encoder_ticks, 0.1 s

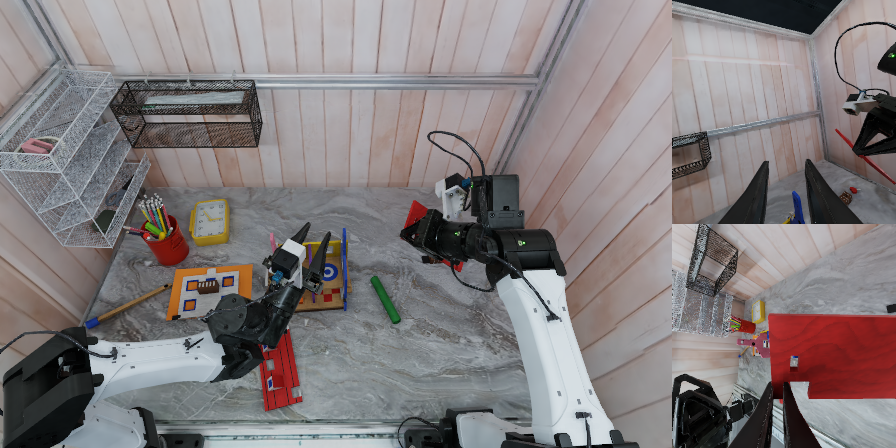R joints 4 70 84 -60 -32 27, 297 -204 333, 57 56 -61, 2 -75 -67, 10. L joints -61 87 45 67 -28 22, 269 -32 370, 79 -47 40, -45 -88 -15, 37. Camera -124 -62 877, 64 -1 -77, -1 -100 0
2090,2846,2998,1369,1685,2360,10,1358,3035,2566,2814,1728,2301,37

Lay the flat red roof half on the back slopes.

2121,2850,3033,1485,1630,2482,0,1357,3035,2574,2823,1722,2304,38
